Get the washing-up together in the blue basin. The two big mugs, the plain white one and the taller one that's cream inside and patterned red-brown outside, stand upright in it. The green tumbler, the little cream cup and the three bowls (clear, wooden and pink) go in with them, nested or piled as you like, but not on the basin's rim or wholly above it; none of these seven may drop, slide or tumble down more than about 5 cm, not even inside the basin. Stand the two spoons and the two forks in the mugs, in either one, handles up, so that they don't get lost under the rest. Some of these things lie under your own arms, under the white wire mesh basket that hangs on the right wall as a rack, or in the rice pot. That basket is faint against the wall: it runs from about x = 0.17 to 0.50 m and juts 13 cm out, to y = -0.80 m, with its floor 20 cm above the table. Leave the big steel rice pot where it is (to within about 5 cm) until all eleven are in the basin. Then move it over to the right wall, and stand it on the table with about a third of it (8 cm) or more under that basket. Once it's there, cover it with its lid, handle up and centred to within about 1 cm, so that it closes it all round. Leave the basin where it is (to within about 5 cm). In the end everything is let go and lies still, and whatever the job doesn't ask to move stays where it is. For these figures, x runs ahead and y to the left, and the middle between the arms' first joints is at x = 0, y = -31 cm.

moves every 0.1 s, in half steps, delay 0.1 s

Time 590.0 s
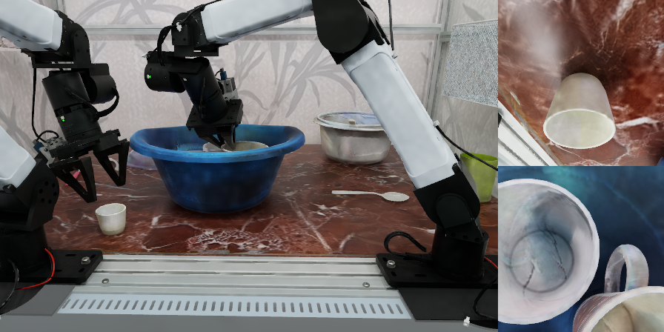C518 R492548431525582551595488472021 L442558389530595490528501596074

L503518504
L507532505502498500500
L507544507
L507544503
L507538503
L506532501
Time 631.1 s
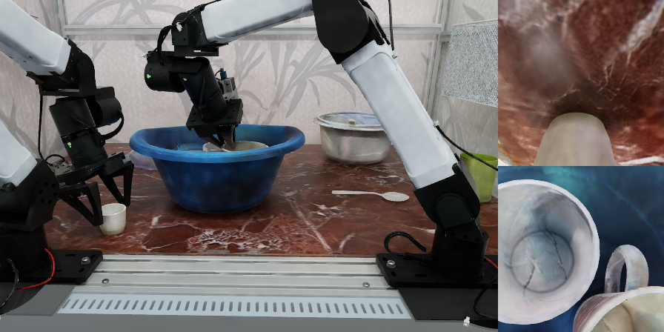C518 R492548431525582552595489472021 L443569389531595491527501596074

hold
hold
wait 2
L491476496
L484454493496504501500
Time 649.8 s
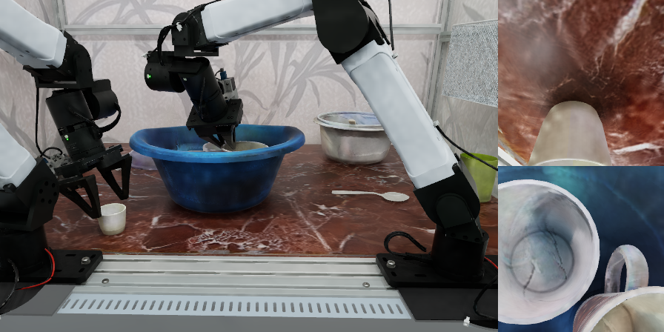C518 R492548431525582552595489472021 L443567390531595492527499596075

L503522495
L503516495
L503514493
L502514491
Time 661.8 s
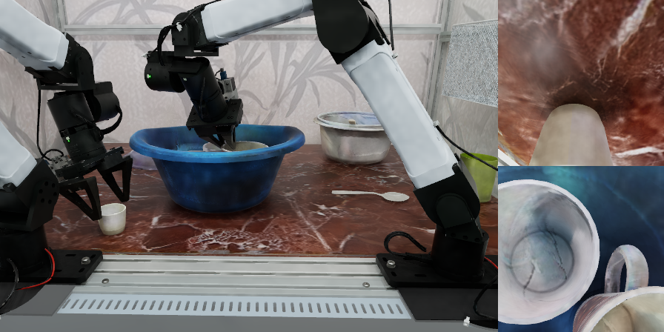C518 R492548431525582552595489472021 L443567390531595491527500596075

L502516498
L502514498
L501514496
L501512494
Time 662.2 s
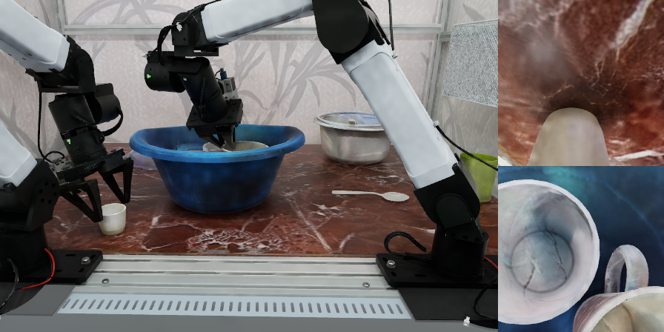C518 R492548431525582552595489472021 L443568390531595492527500596075

L501510494
L502504498
hold
hold
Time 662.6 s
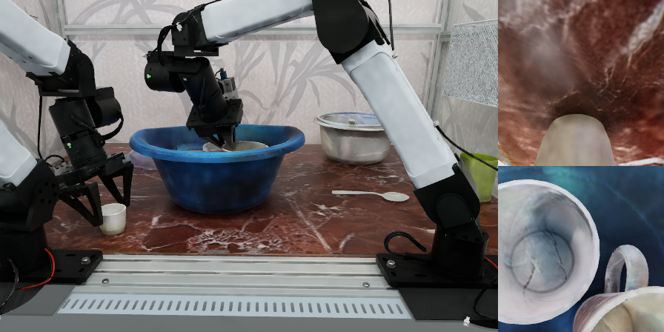C518 R492548431525582552595489472021 L443569390531595491526501597075

hold
hold
L493478495498502500500
L484454493496504501500
L482436500498502500500
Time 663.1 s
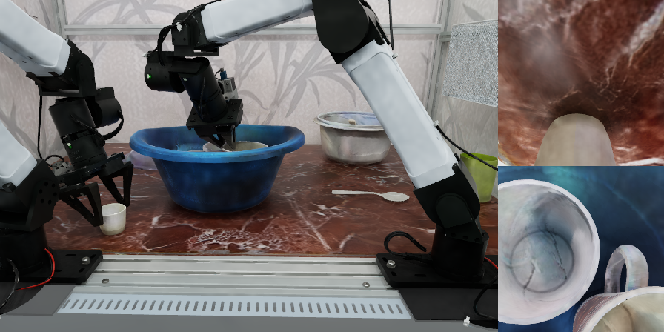C518 R492548431525582552595489472021 L443568389530595489526502597075

L480424510
L486448503
L491470494
L495486487
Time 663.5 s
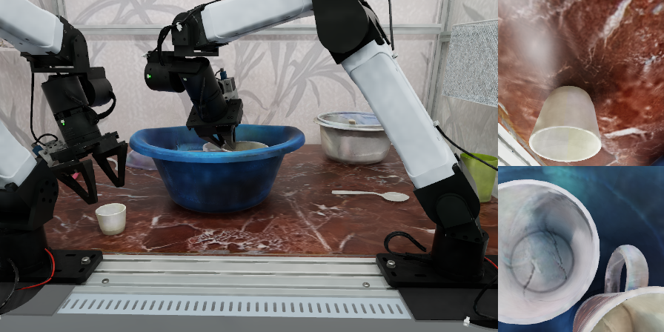C518 R492548431525582552595489472021 L441560391531595491525501597075

L496488493
L497490496
L498490500
L498490502
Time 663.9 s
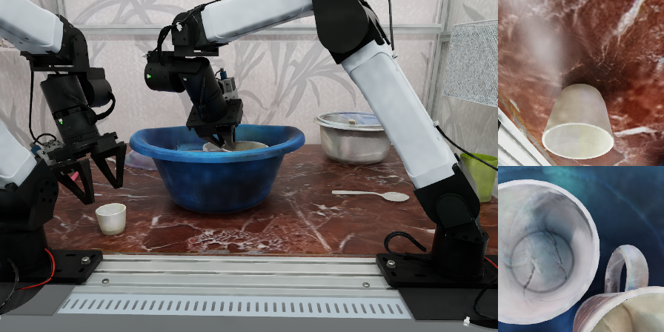C518 R492548431525582552595489472021 L440560390531595489526503596075

L499492504
L498496502
hold
hold
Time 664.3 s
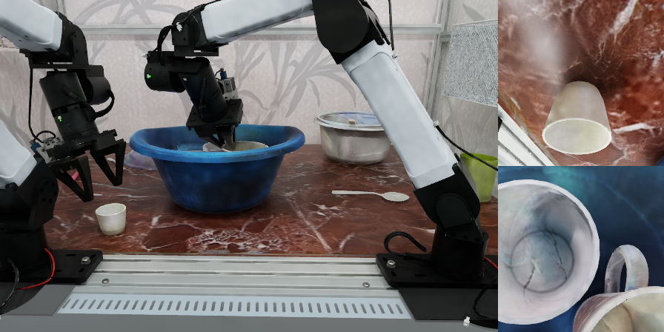C518 R492548431525582552595489472021 L440559390531595489527502596075

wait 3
L507516503502498500500
L511530504
L513542503504496499500
L513540502
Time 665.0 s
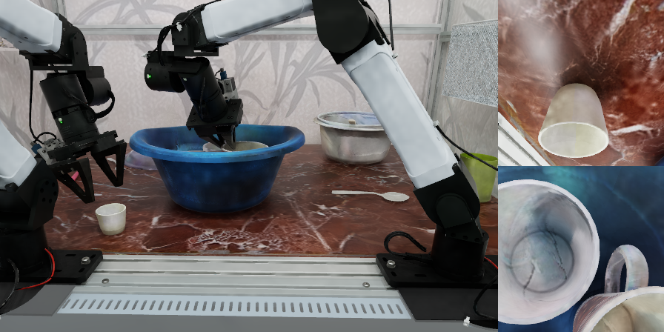C518 R492548431525582552595489472021 L441561390531595490527501596075

L511536502
L509530504
L508530500500498500500
L508528498
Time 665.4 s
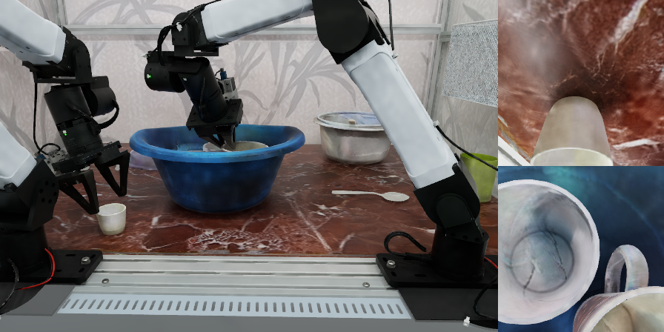C518 R492548431525582552595489472021 L442565390531595492526500596075

L507528496
L507530493
L505526493
L505520495
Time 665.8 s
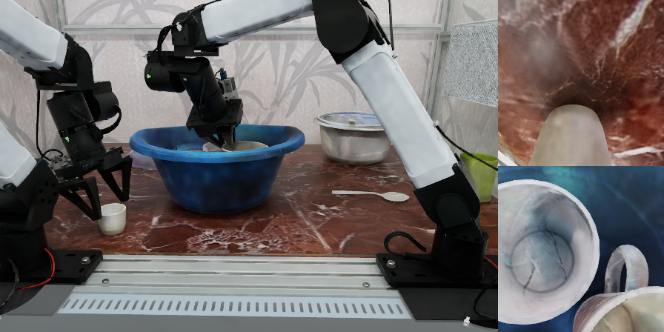C518 R492548431525582552595489472021 L443567390531595492527499596075

L504514497
L503514495
L501514494
L501514494
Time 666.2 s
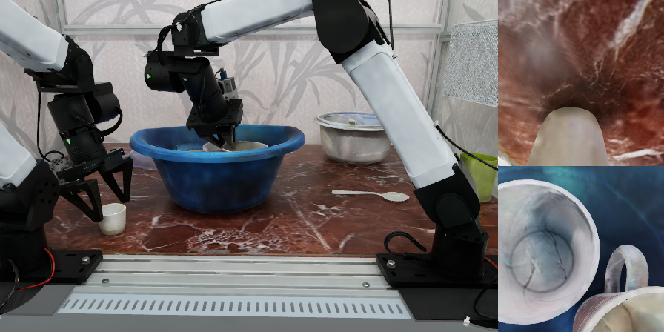C518 R492548431525582552595489472021 L443568390531595493527499596075

L501512494
L502506498
hold
hold
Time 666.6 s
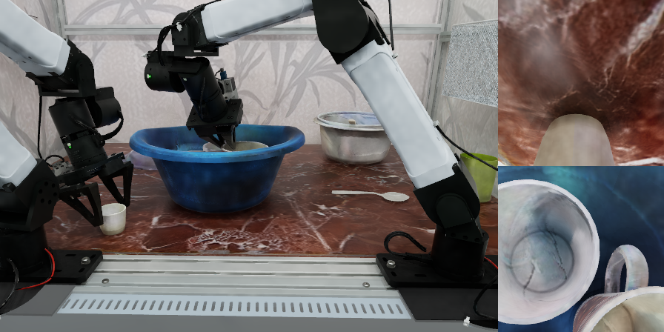C518 R492548431525582552595489472021 L443569390531595491526500597075

hold
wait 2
L491478496496502501500
L484454493494504501500
L482434500498504500500
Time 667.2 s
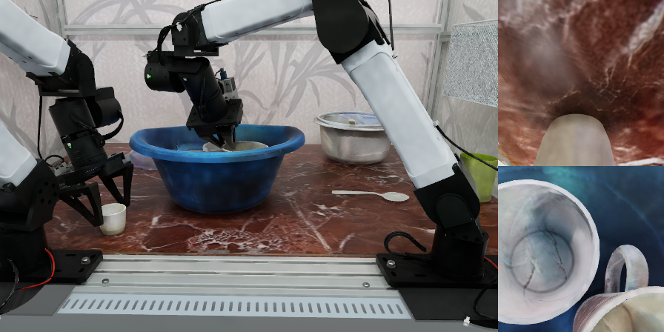C518 R492548431525582552595489472021 L442568389531595490525502597075

L481426508502502500500
L486448501
L491470494
L494484489
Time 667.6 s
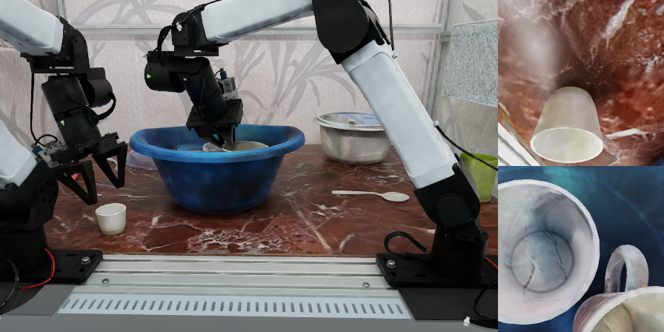C518 R492548431525582552595489472021 L441560391531595491525501597075

L497486495
L498488500
L498488502
L499488504
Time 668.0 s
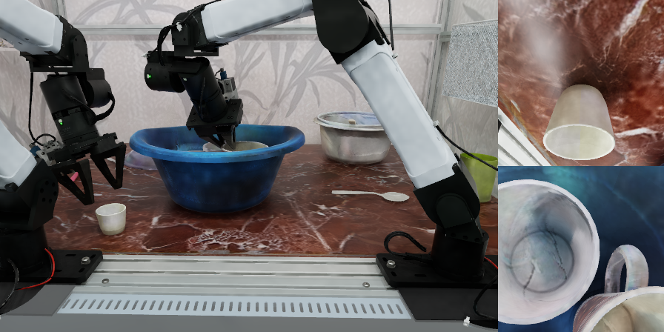C518 R492548431525582552595489472021 L440560390531595489526503597075

L498492502
L498496502
hold
hold
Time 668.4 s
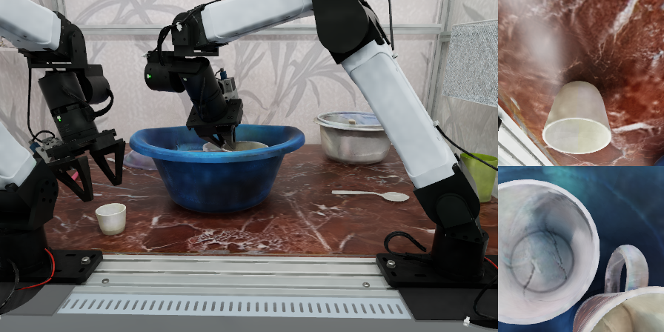C518 R492548431525582552595489472021 L440559390531595490526501596075

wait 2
L507518503
L511532504502498500500
L513542503
L512542500
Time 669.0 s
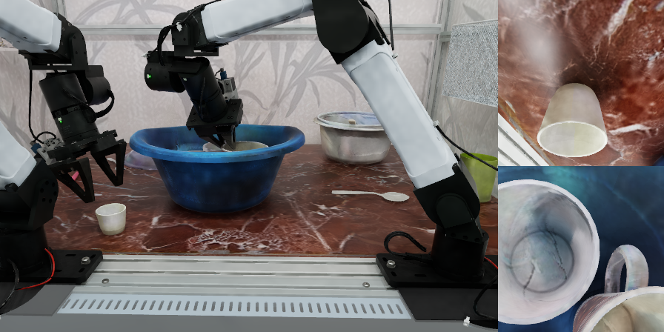C518 R492548431525582552595489472021 L441561391531595491527500596075

L511536502
L510532500
L507532496
L507532494
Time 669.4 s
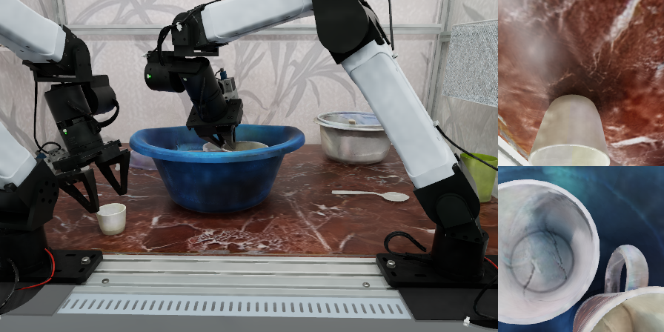C518 R492548431525582552595489472021 L442565391531595492527500596075

L507530494
L507530494496498501500
L505526495
L503520495
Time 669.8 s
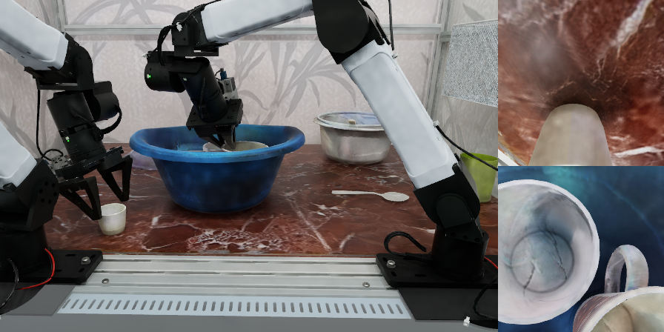C518 R492548431525582552595489472021 L443567390531595491527500596075

L503516495
L503514493
L502514491
L500514492
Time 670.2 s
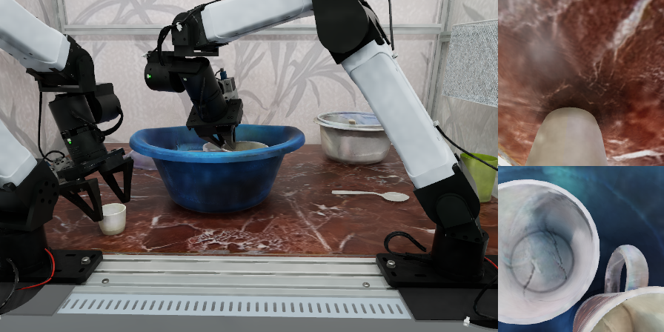C518 R492548431525582552595489472021 L443568390531595491527500596075

L501510494
L502506498
hold
hold
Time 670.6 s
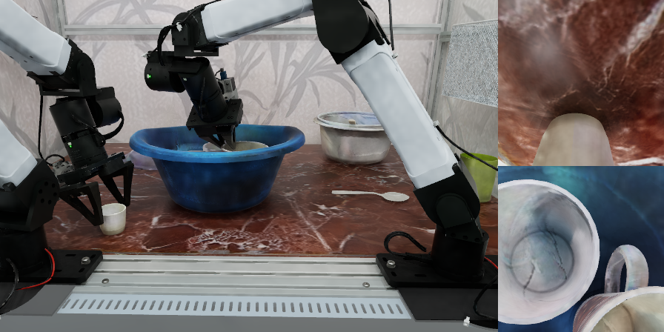C518 R492548431525582552595489472021 L443569390531595491526501597075

hold
hold
L491476496498502500500
L484454493498504500500
L482434500
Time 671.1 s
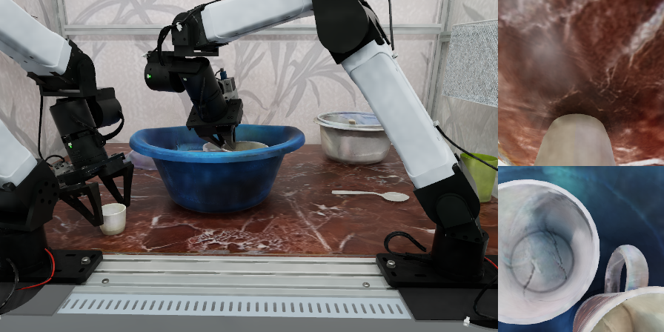C518 R492548431525582552595489472021 L442568389530595489525503597075

L482424510504502499500
L486446503
L491470494
L494486489
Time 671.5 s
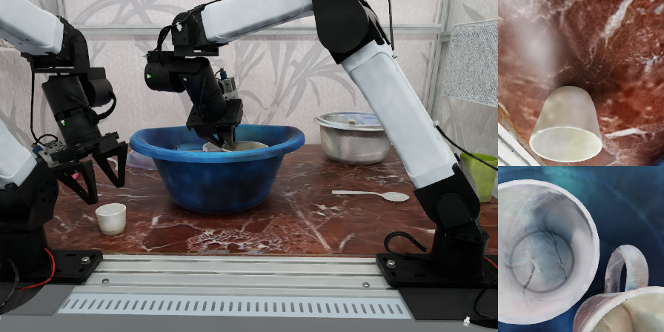C518 R492548431525582552595489472021 L441560391531595491525501597075

L495488495
L496488499
L498488500
L498488502
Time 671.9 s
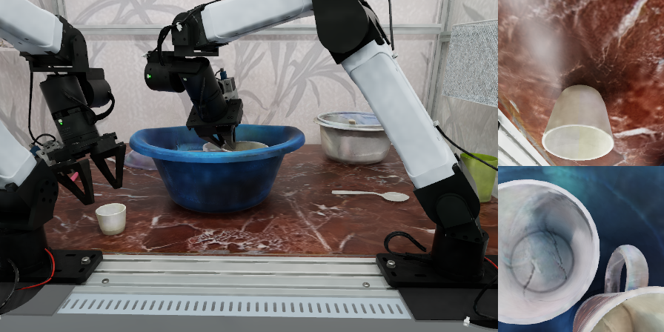C518 R492548431525582552595489472021 L440560390531595489525503597075

L499490504
L500496502
hold
hold
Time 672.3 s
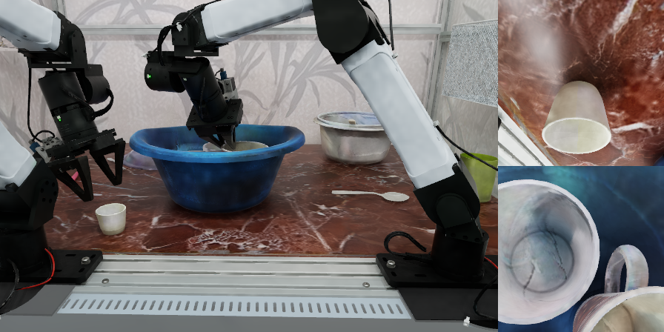C518 R492548431525582552595489472021 L440558390531595491526501596075

hold
L506518501
L511532502502498500500
L513542503
L511540504
L509534506
L509532504
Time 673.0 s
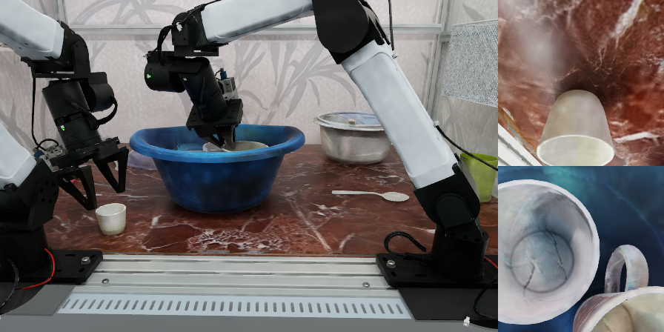C518 R492548431525582552595489472021 L441563391531595492527500596075

L508532498
L507530496
L505530497496498501500
L505530495
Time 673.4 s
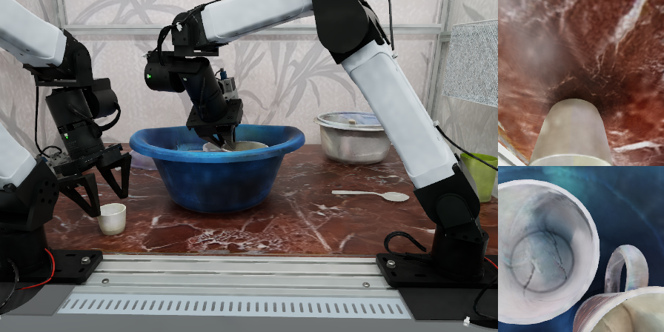C518 R492548431525582552595489472021 L442566390531595492527499596075

L505526495
L505520495
L504516497
L502514498
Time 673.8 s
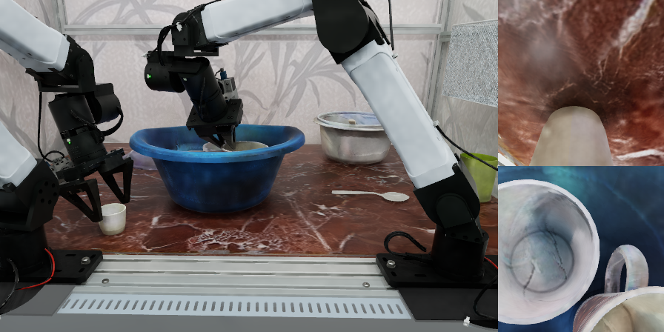C518 R492548431525582552595489472021 L443568390531595492528500596075

L501514496
L501514494
L501514494
L499510494
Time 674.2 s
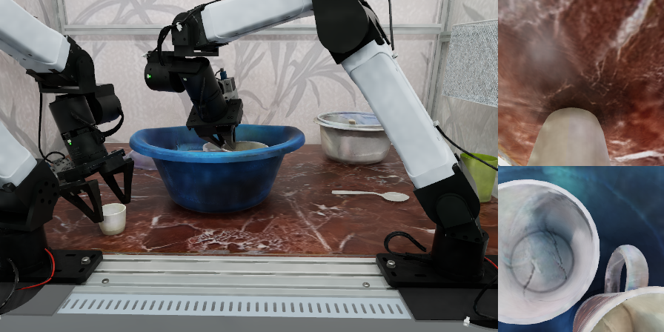C518 R492548431525582552595489472021 L443569390531595491527501596075

L500506498
hold
hold
hold
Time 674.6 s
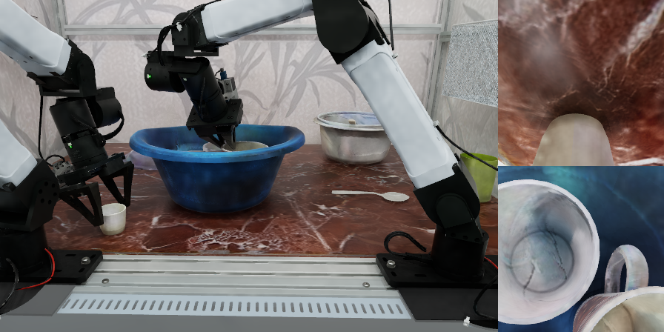C518 R492548431525582552595489472021 L443569390531595491526501597075

hold
L491476496
L484454493496504501500
L482434500498504500500
L482424510504502499500
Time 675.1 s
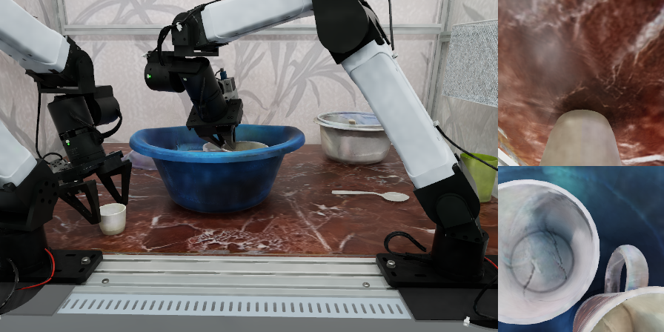C518 R492548431525582552595489472021 L442565390531595490525502597075

L486446503
L491468494
L496484489
L497488495
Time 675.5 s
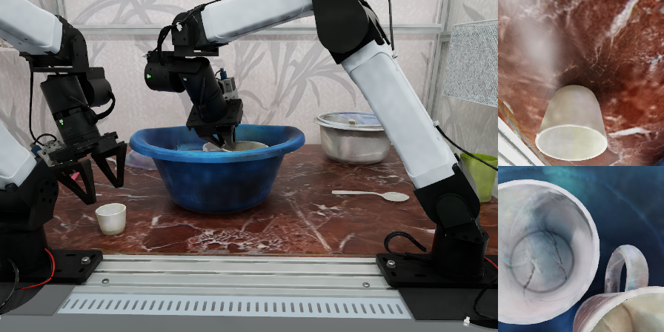C518 R492548431525582552595489472021 L441560390531595490525502597075

L498488500
L498488502
L498488502
L498492502
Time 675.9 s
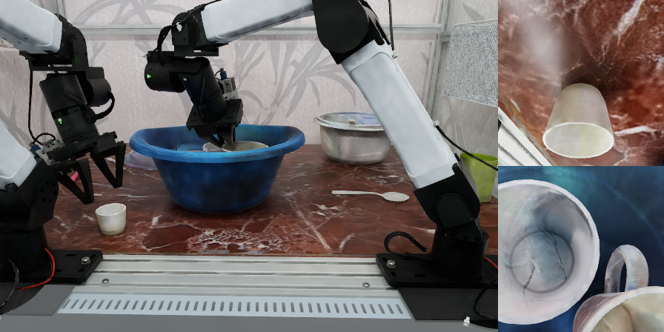C518 R492548431525582552595489472021 L440559390531595490526502597075

L498496500
hold
hold
hold
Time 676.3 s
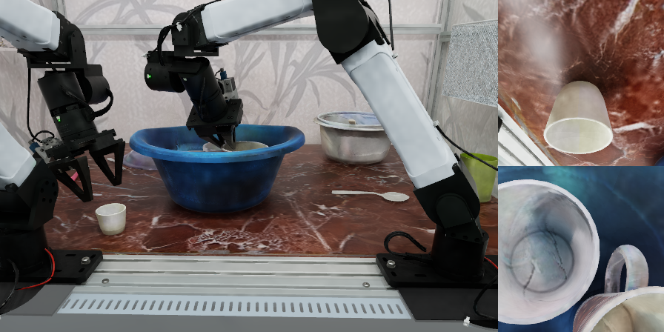C518 R492548431525582552595489472021 L440558390531595490527501596075

hold
L507518503
L511532504
L513542505502498500500
L513542502
L511538502
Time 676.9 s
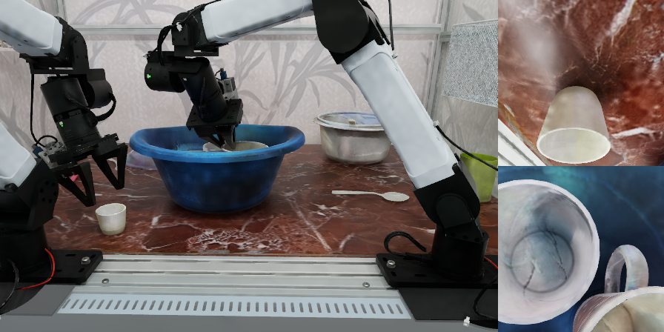C518 R492548431525582552595489472021 L441562390531595491527500596075

L510534500
L507532496
L507530494
L507530494496498501500
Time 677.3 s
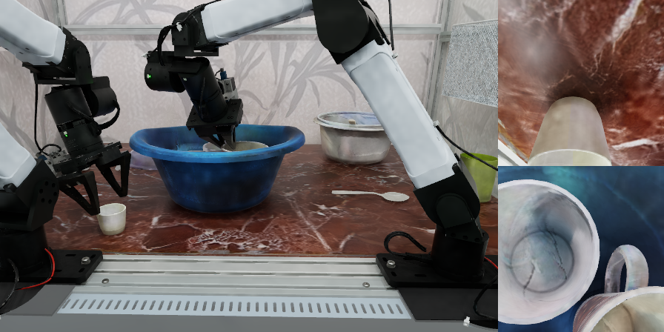C518 R492548431525582552595489472021 L442565391531595492527499596075

L507530493
L507528493
L505522493
L503518495
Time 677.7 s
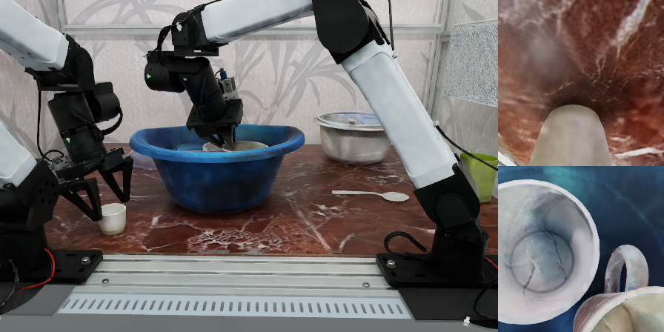C518 R492548431525582552595489472021 L443567390531595492527499596075

L501514496
L501514494
L500514492
L500514492
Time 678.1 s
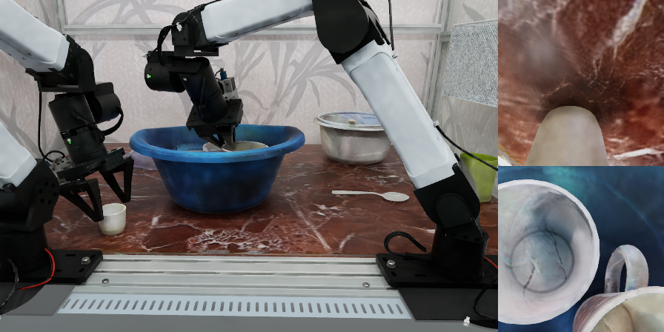C518 R492548431525582552595489472021 L443568390531595492527499596075

L501512494
L501508496
hold
hold
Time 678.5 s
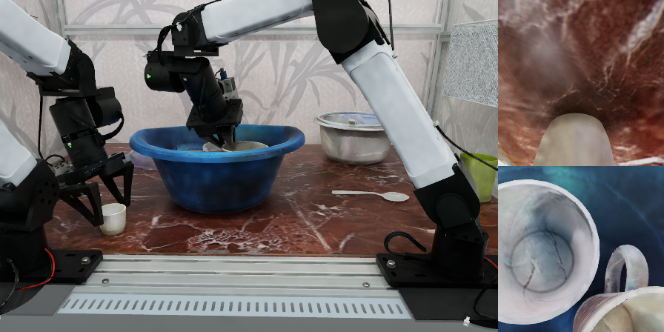C518 R492548431525582552595489472021 L443569390531595491526501597075

hold
hold
L491476498498502500500
L485454495496504501500
L482434502498502500500
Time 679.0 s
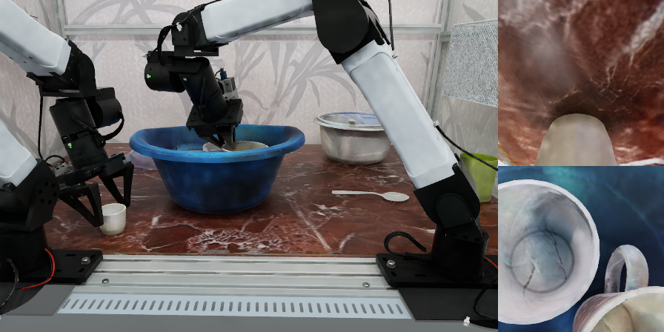C518 R492548431525582552595489472021 L443568389530595490526502597075

L482424510
L486446501
L490470492
L493486487
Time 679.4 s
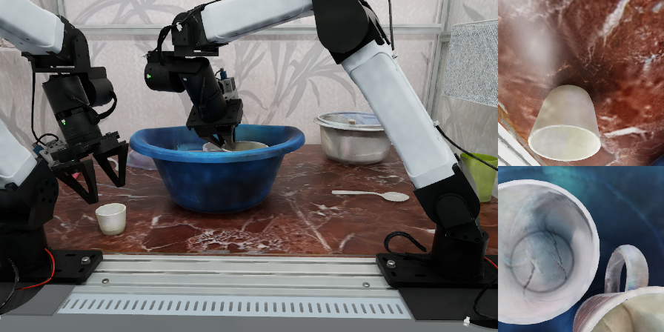C518 R492548431525582552595489472021 L441560391531595491525501597075

L494488493
L495490497
L496490501
L498490502
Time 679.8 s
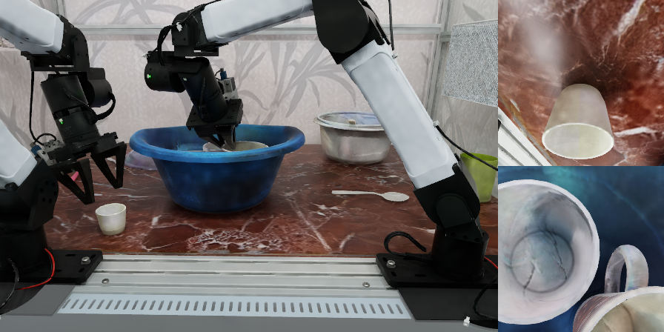C518 R492548431525582552595489472021 L440560390531595489526503597075

L501492504
L500494502
hold
hold
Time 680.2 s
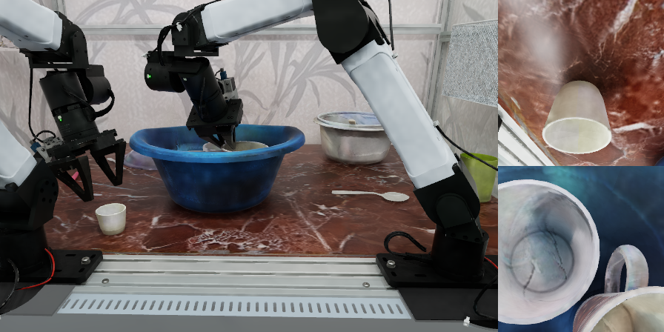C518 R492548431525582552595489472021 L440558390531595489527502596075

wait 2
L505518503504498499500
L509532504
L513542503
L513542503502496500500
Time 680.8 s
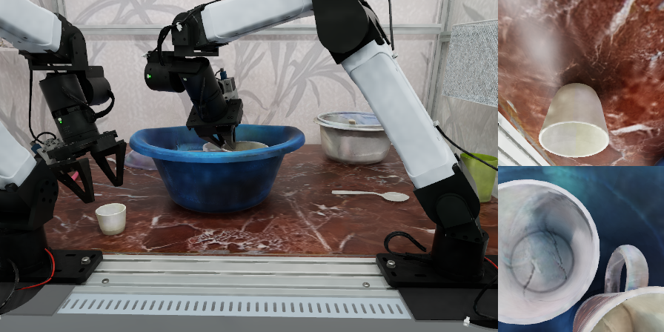C518 R492548431525582552595489472021 L441561390531595491527501596075

L511536504
L509534502
L508532498498496500500
L507530494
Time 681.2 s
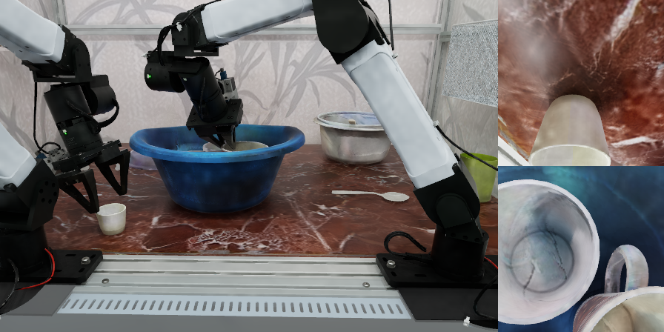C518 R492548431525582552595489472021 L442565391531595492527499596075

L507530494
L507530493
L505528493496498501500
L503522495
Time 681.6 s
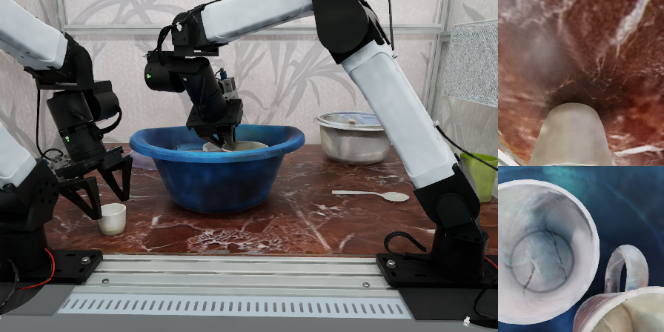C518 R492548431525582552595489472021 L443567390531595492527499596075

L503518495
L501514496
L501514494
L500514492
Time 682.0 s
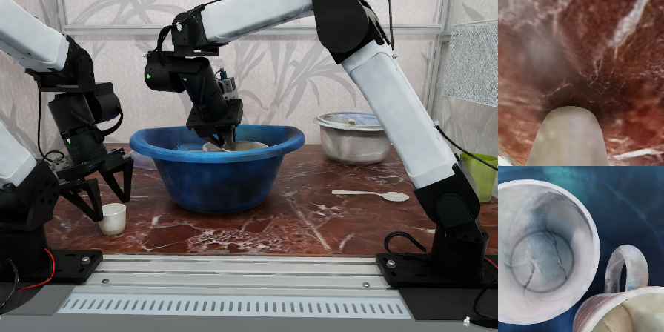C518 R492548431525582552595489472021 L443567390531595492527499596075

L500514492
L501512494
L502508498
hold
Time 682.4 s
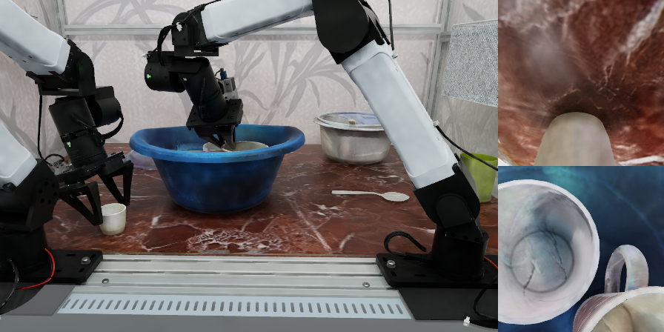C518 R492548431525582552595489472021 L443569390531595491526501596075

hold
hold
hold
hold
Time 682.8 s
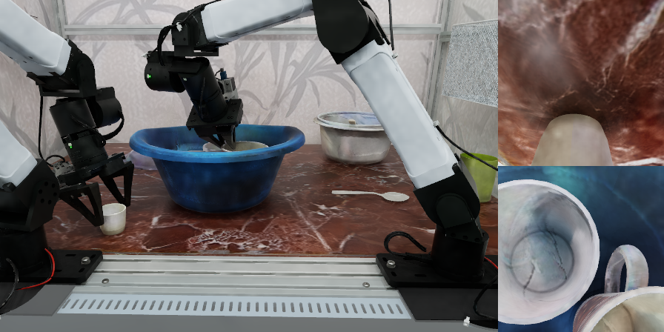C518 R492548431525582552595489472021 L443569390531595491526501597075

L491476496498502500500
L484454493496504501500
L482434500498502500500
L482424510
L486446503
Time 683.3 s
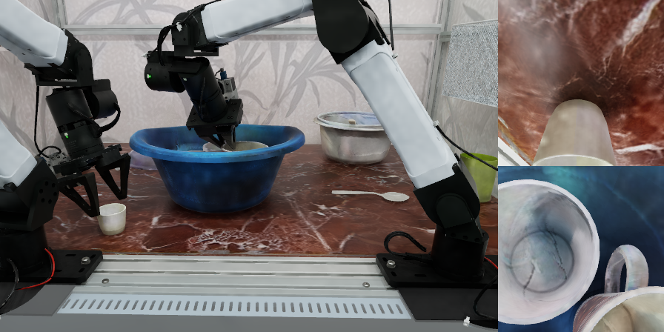C518 R492548431525582552595489472021 L441562391531595491525501597075

L491468494
L494486489
L494488493
L496488499
